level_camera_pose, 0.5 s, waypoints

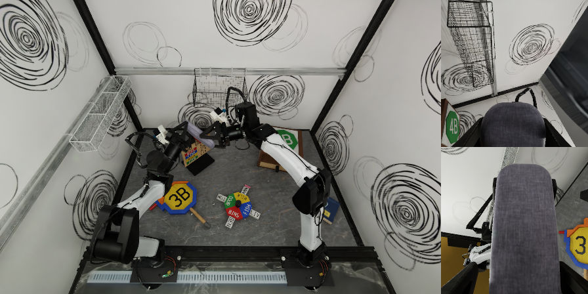R -53 531 478, -97 18 -16, 11 92 39, 85. L -129 525 536, 47 -38 80, -12 -92 -36, 63. Camera 894, 1 77 64, 100 -1 0
R487633370403518484511592539085 L468631384547462580488408464063

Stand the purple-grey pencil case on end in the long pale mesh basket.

R499631371403519484512592537085 L464632385543471585500406467057
